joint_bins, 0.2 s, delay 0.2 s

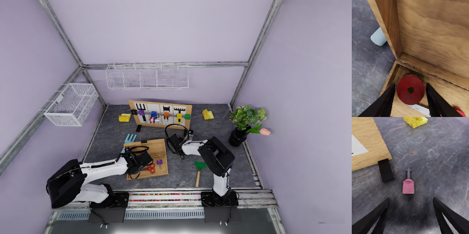R joints 42 107 54 -18 44 62, 343 -159 24, 63 -37 -69, -49 -87 2, 81. L joints -50 79 35 -40 -31 -80, 196 197 29, 44 26 -86, 50 -86 -1, 58. Camera -120 -66 886, 63 0 -77, -1 -100 -1

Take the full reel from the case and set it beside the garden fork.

127 115 114 153 126 133 231 128 128 127 128 128 128 160
